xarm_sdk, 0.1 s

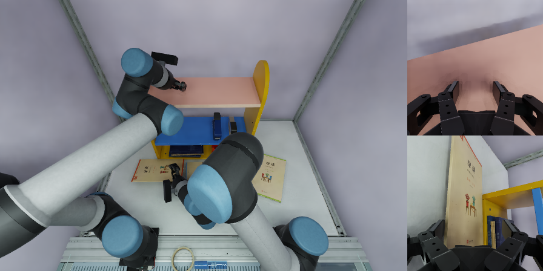R 302 200 75, 71 48 -52, 60 0 80, 84. L 519 153 438, 64 -23 -73, -34 -94 0, 50. Camera -133 32 898, 64 1 -77, 0 -100 -1
right.set_servo_cartesian([302.0, 199.9, 74.6, 123.1, -16.4, 113.5])
right.set_gripper_position(838)
left.set_servo_cartesian([518.8, 152.5, 437.9, -179.9, -42.8, -19.9])
left.set_gripper_position(499)

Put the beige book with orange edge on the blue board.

right.set_servo_cartesian([301.5, 197.0, 80.5, 114.8, -12.7, 115.6])
right.set_gripper_position(842)
left.set_servo_cartesian([518.9, 152.4, 430.9, -179.8, -41.9, -19.9])
left.set_gripper_position(504)
